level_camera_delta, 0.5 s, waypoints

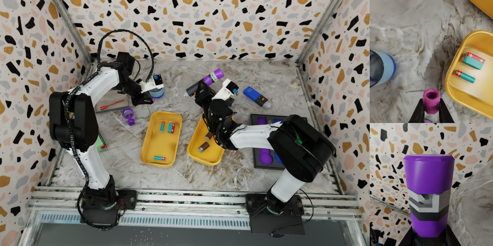R 59 624 524, -19 1 98, 55 83 10, 35. L -163 725 531, 47 87 13, 31 -2 -95, 18. Camera 842, -2 87 50, 100 2 0

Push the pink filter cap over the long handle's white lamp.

R502490499500499502486 L610447475505510471487
